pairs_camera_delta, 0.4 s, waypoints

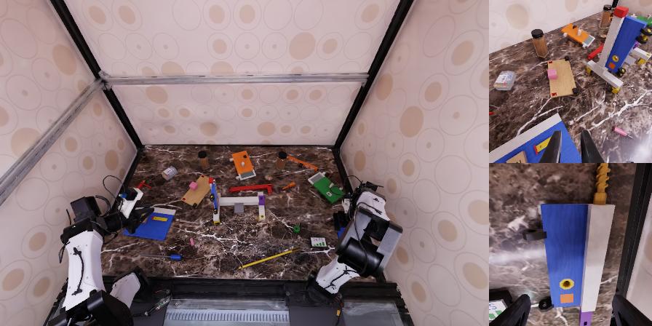R 420 270 852, 12 66 74, 99 2 -17, 80. L -350 167 760, 57 -20 80, 77 49 -42, 21. Camera 885, -1 -64 -77

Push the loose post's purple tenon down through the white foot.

R: position x=+8 y=+18 z=+27 rotation rx=+0.3 ry=+0.7 rz=-0.8 grip=+1 | L: position x=+0 y=+0 z=+0 rotation rx=+0.0 ry=-0.1 rz=+0.0
